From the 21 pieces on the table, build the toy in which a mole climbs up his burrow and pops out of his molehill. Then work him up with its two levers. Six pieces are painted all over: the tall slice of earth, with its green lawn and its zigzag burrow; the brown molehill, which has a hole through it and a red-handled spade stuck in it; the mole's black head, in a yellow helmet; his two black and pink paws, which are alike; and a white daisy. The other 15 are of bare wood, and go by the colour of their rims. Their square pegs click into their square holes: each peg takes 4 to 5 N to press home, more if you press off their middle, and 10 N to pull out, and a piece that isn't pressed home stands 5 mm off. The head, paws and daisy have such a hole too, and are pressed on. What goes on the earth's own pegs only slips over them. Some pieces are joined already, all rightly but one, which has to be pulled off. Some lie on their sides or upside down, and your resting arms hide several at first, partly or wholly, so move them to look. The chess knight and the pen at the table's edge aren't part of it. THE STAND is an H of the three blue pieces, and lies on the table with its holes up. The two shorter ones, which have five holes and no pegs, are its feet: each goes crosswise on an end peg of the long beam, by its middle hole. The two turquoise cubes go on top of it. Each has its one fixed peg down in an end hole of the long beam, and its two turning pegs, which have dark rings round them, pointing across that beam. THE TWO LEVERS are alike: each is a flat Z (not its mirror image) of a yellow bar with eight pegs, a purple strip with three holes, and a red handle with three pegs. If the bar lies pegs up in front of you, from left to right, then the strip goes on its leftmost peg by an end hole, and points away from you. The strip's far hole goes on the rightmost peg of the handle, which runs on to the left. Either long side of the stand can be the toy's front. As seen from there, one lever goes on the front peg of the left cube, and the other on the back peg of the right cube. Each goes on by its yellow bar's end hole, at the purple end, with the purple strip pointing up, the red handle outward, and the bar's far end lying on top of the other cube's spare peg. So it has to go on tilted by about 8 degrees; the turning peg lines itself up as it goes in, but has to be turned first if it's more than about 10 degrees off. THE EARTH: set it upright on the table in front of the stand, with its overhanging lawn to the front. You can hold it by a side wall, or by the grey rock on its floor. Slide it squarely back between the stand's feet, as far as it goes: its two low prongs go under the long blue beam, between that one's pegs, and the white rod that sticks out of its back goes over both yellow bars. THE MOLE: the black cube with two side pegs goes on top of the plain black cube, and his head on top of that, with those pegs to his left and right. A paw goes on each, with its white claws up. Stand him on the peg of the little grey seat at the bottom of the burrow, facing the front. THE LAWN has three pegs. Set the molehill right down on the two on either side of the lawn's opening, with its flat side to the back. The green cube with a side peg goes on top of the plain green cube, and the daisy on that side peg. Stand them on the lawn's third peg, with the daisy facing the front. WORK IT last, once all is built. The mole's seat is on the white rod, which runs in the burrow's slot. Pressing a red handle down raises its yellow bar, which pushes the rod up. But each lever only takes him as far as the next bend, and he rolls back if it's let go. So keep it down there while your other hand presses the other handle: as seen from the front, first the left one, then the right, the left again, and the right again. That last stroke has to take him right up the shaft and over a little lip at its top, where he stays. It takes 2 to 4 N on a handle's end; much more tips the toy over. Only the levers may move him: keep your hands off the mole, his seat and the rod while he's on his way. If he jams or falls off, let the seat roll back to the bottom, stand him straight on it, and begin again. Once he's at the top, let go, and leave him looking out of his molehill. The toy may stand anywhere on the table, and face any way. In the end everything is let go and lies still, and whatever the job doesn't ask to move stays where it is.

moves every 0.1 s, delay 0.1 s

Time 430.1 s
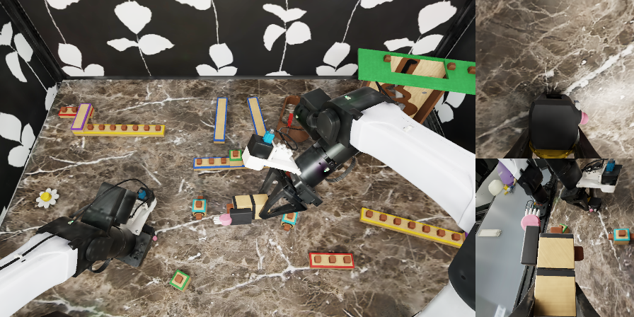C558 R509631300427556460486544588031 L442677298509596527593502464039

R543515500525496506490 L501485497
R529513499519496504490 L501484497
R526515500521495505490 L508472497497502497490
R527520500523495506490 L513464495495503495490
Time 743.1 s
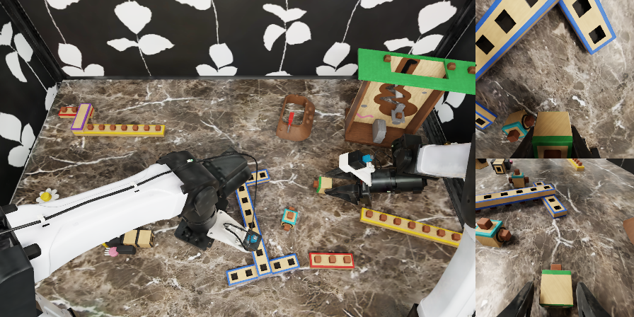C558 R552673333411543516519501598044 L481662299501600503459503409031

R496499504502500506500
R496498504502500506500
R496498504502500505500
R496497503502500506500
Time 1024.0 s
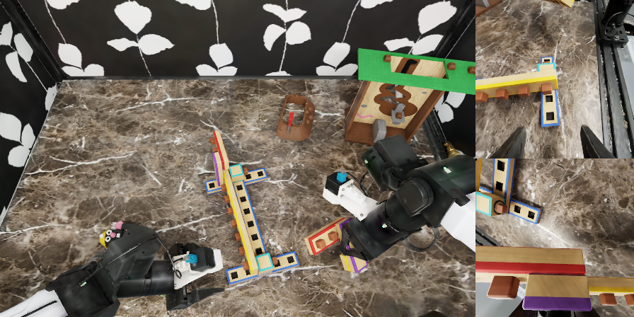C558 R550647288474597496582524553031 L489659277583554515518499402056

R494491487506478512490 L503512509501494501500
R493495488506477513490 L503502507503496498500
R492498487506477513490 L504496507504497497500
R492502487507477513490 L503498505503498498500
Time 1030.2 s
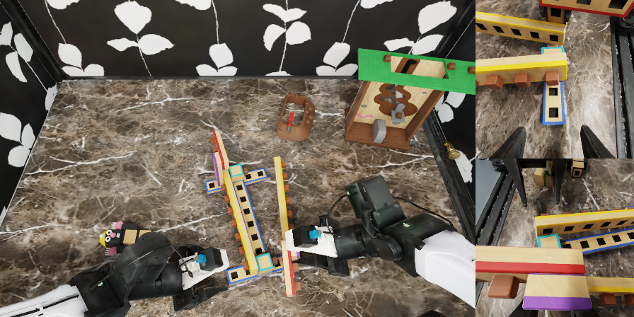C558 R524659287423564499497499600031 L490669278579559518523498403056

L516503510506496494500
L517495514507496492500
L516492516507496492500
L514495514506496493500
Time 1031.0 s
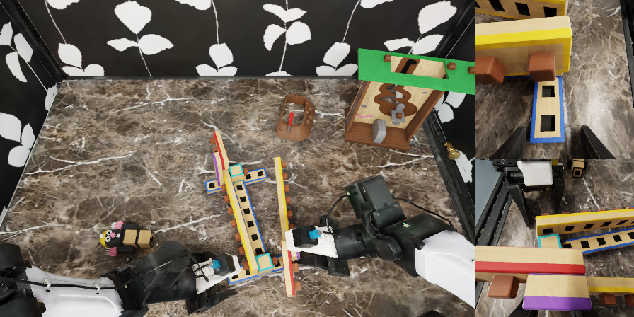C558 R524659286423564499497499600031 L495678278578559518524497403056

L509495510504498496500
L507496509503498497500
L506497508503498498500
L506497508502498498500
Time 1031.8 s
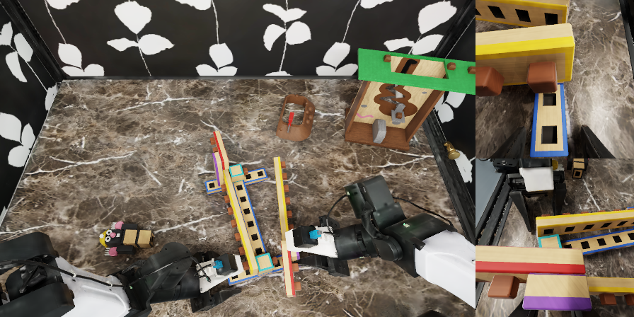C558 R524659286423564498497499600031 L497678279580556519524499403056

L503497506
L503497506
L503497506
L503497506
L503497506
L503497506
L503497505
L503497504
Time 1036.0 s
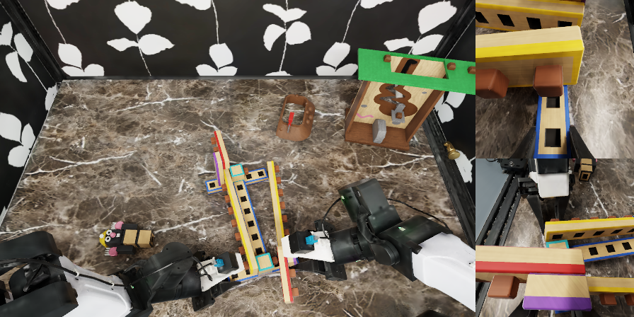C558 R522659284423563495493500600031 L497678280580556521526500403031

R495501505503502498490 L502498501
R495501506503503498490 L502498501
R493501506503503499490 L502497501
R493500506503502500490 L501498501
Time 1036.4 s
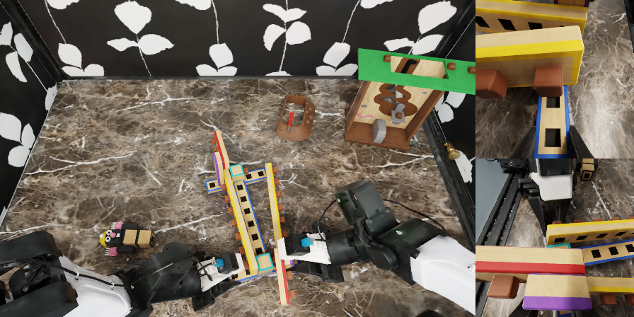C558 R521659283424565495494500600031 L497678280580556521526500403031

R493498507503501501490 L502498502
R493496508504500502490 L502498501
R493495508504500503490 L502498502
R493495508505500503490 L501498502
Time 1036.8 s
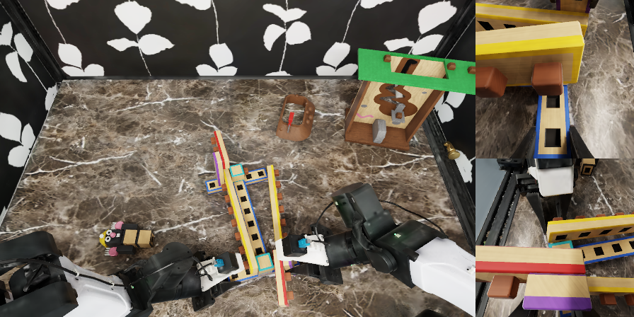C558 R521660282425566496496501600031 L497678280580556521526500403031

R493495508505500503490 L502498502
R493495508505499503490 L501498502
R493494508505499503490 L501498502
R493494508505499503490 L501498502
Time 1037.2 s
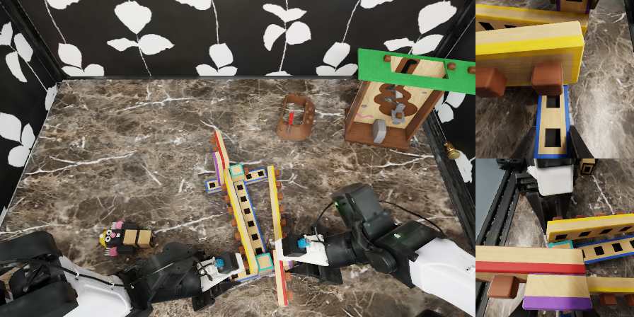C558 R521661282425566496496502600031 L497678280580556521526500403031

R493494508505499503490 L501498502
R493494508505499503490 L501498502
R493494508505499503490 L501498502
R494494508505499503490 L501498502
R494494507504499503490 L502498501
R494494507504499503490 L502498501
R494494506503499503490 L502498501
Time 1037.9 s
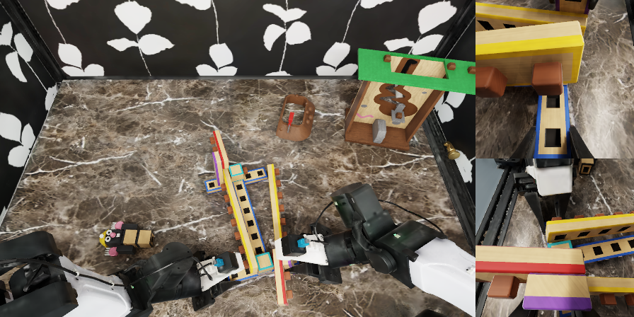C558 R520661283425567497496500600031 L497678281580556522527500404031

R494494506503499503490 L502498501
R494494506503499503490 L502498501
R494494505503499503490 L502498501
R494494505503499503490 L502498501
R494494505503499503490 L502498501
R494494505503499503490 L502498501
R494494505503499503490 L502498500
R495495504502499503490 L502498500
R495495503502499503490 L502498500
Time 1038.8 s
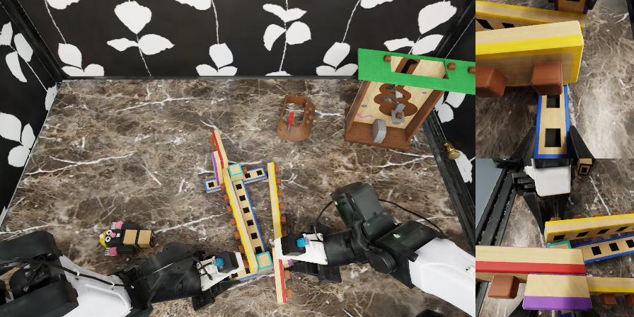C558 R520660284425567498496499600031 L497678281580556522527500404031

R495495503502499503490 L502498500
R495495503502499503490 L502498500
R495495503502499503490 L502498500
R495495503502498503490 L502498500
R495495503502498503490 L502498500
R495495503502499503490 L502498500
R495495503502499503490 L502498500
R495495503502499503490 L502498499
R503497503501499501490 L502498499
R512499503500500500490 L502498500
R515496509500498501490 L502498500
R517493512500497502490 L502498499
R519495508498497500490 L500498498
R521498501497497499490 L500498499
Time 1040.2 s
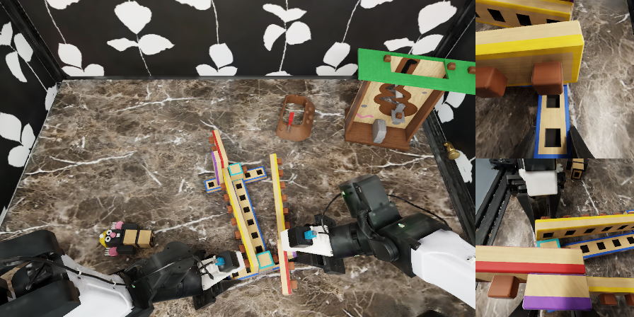C558 R523658288423564500496495600031 L497678281580556522527500404031

R518502493495497498490 L500498499
R514504490494498498490 L500498498
R510503490494498498490 L500498498
R506502491494500498490 L500498498
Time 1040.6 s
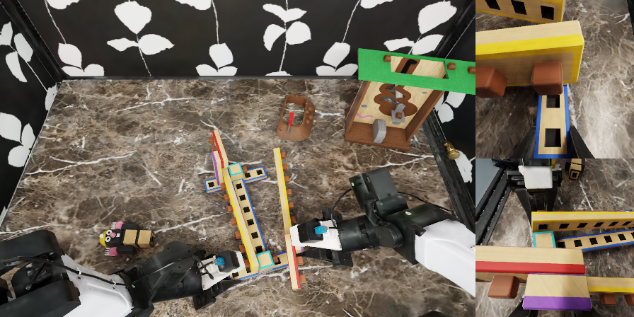C558 R526658290423563499493493599031 L497678281580556522527500404031

R502502491494501497490 L500498498
R502502491494501497490 L500498498
R501503491494502497490 L500498498
R500503493494502497490 L500498498
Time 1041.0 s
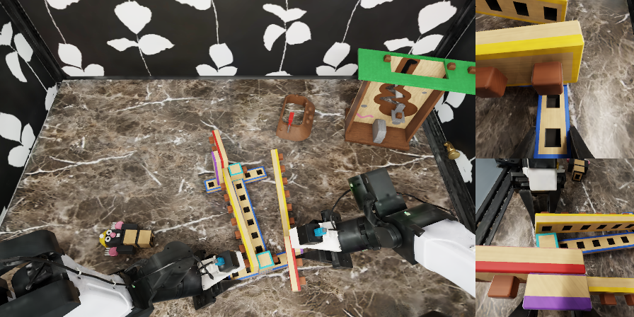C558 R525658289422563498491493599031 L497678281580556522527500404031

R500503494495503497490 L500498498
R501503494495503497490 L500498499
R502504494495504496490 L500498499
R504505494495503496490 L500498498
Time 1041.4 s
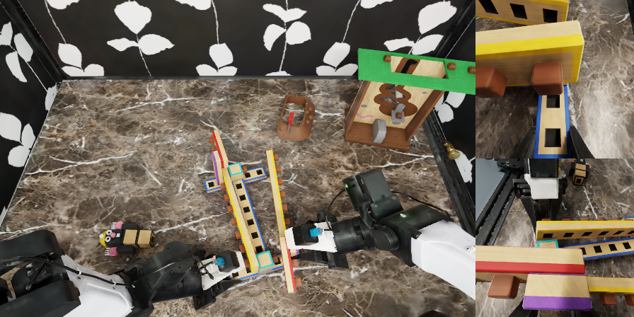C558 R523657288422562497491494599031 L497678281580556522527500404031

R506506495495504495490 L500498498
R508508496495504495490 L500498498
R509508495495504495490 L500498499
R509508495496503495490 L500498498
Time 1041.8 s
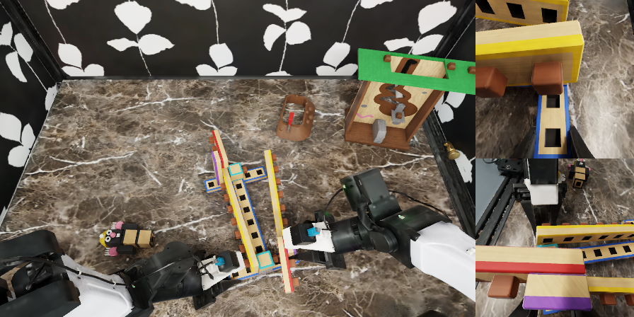C558 R521656288421561497491494599031 L497678281580556522527500404031

R510508495496503495490 L500498498
R510508495496503495490 L500498498
R510508494496503495490 L500498498
R510509494496503495490 L500498498
R510509494496503495490 L500498498
R510509494495503495490 L500498499
R510509494495503494490 L500498499
R510509494495503494490 L500498499
R510509494495503494490 L500498498
R510509494495503494490 L500498498
R510509494495503494490 L500498498
R509508494495503495490 L500498498
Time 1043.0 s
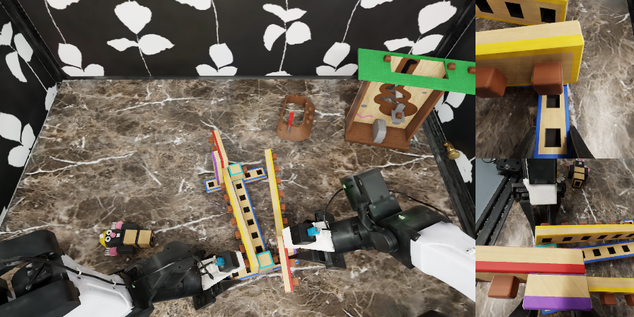C558 R522656288421562497491494599031 L497678281580556522527500404031

R507507494496502496490 L500498498
R505505495497501498490 L500498498
R504504496497501498490 L500498498
R503503497 L500498499
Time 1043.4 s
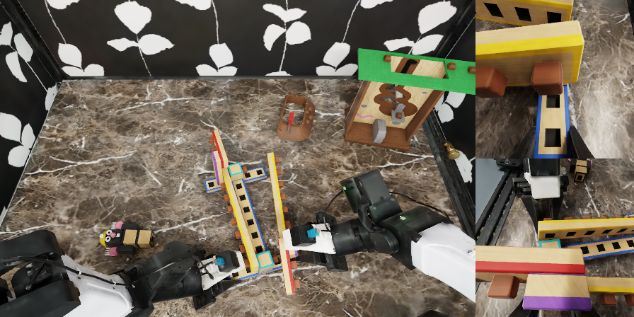C558 R523657288423564496492496600031 L497678281580556522527500404031

R503503497 L500498499
R503503498 L500498499
R503503498 L500498498
R503503498 L500498498
R503503498 L500498498
R503503498 L500498498
R503503498 L500498499
R502502498 L500498499
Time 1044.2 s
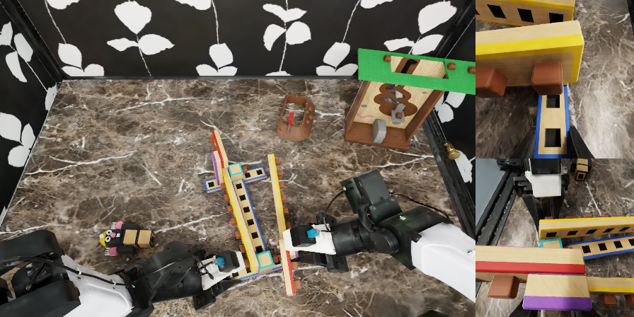C558 R523658287423564496492497600031 L497678281580556522527500404031

R502502498 L500498499
R501502499 L500498498
L500498498
hold
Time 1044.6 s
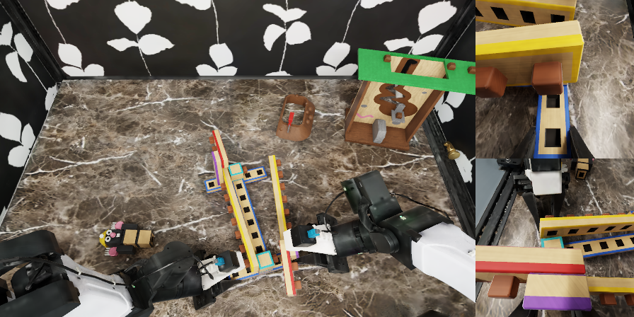C558 R523658287424565496493498600031 L497678281580556522527500404031

hold
hold
hold
hold
L499501499
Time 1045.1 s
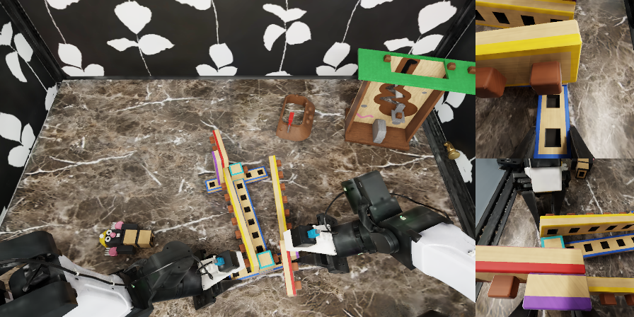C558 R523658287424565496493498600031 L498677281580555522527500404031

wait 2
R497500499
R494500499500501499490 L499502499
R492500498
R490498499
R491497501
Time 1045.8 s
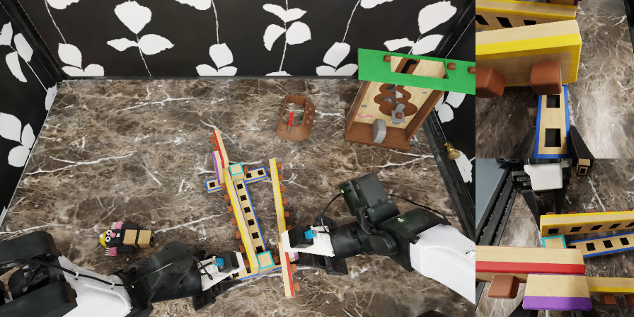C558 R523659286425566495494500600031 L497677281580555522526500404031

R491496502502501502490
R490495502503501502490
R491495502503500502490
R493495502503500502490
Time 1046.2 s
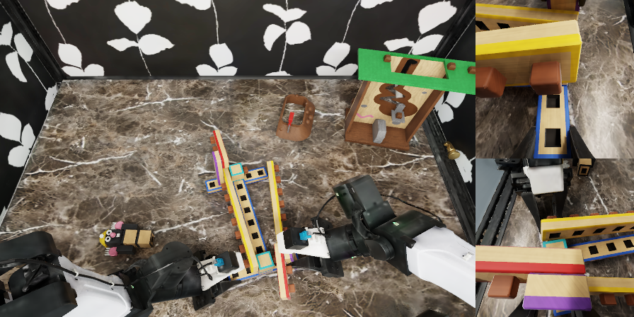C558 R521660285425566495494501600031 L497677281580555522526500404031

R495495504503500502490
R496495503503500502490
R496495503504499502490
R496495503504499502490
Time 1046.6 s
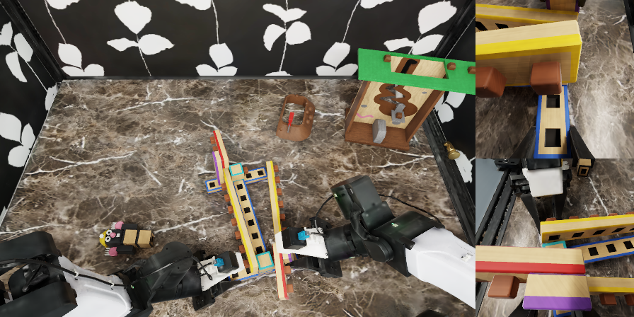C558 R520660285425566495495502600031 L497678281580556522526500404031

R496495503504499502490
R496495502504499502490
R496495502504499501490
R496495502503499501490
R496495502503499502490
R496494503503499502490
R496494503503499502490
R496495502503499502490
R496494502503499502490
R494493510509500503490 L504495496500503498490
R492492518514500505490 L508492491501507496490
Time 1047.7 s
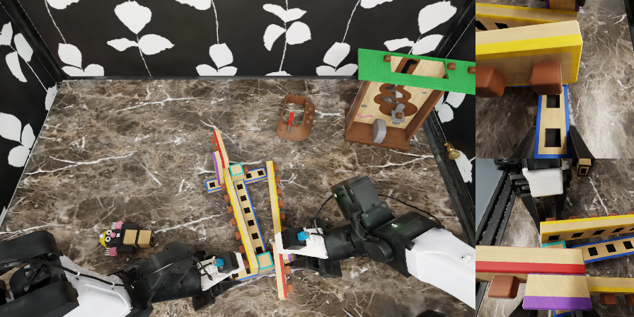C558 R520660285425566496495501600031 L497678281580556522526500403031

R492492519508500504490 L508492491501507496490
R491492517501500502490 L508492492501506496490
R494496508502499501490 L511485498503505493490
R496498501505498502490 L514478503505503491490
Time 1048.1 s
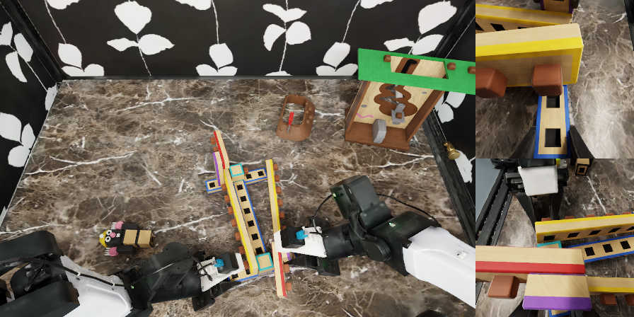C558 R520661286425566496495501600031 L497678281580556522526500403031

R498501496509498502490 L516473506506503489490
R499502496508499502490 L517472507506502489490
R498501499499499499490 L517473507506502489490
R497501503490499497490 L516473507506502489490
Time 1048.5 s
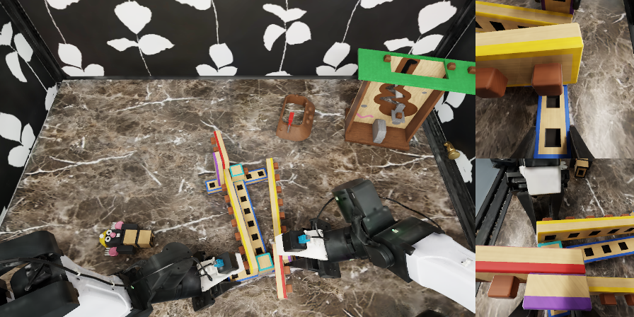C558 R520661286424565499495497600031 L497678280580556521526500403031

R496499505495499498490 L516475505506503490490
R496497505503499501490 L515477502505504491490
R496496505512499502490 L514479500504505491490
R496495506513499503490 L514480499504505492490
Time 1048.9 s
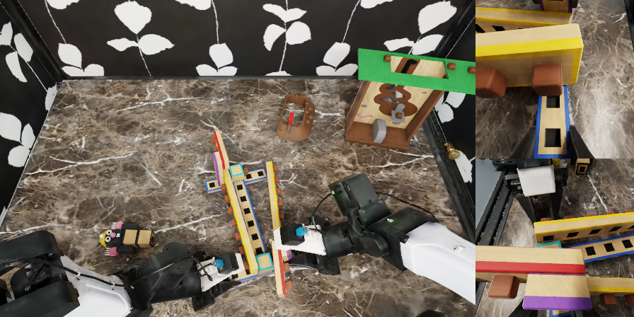C558 R520661286425566495496503600031 L497678281580556522526500403031

R496495506508499502490 L512483500503504493490
R496496506503499501490 L510485500503503494490
R496496506 L510486500503503494490
R496496506 L510486500503503494490
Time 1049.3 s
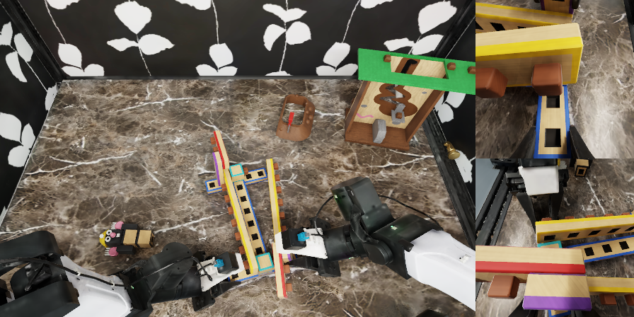C558 R520661286425566497496499600031 L497678281580556522526500403031

R496495506 L510485500503503494490
R496495506 L510485500503503494490
R496495506503499501490 L510485500503503494490
R496495506503499501490 L510485500503503494490
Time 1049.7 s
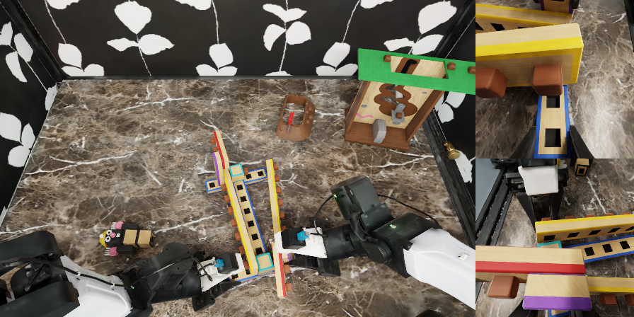C558 R520661286425566497496500600031 L497678281580556521526500403031

R496495506503499501490 L510485501503503494490
R496495506503499501490 L510486500503503494490
R496495506504499501490 L510486501503503494490
R496495506504499501490 L510486501503503494490
R496496506504499501490 L510486501503503494490
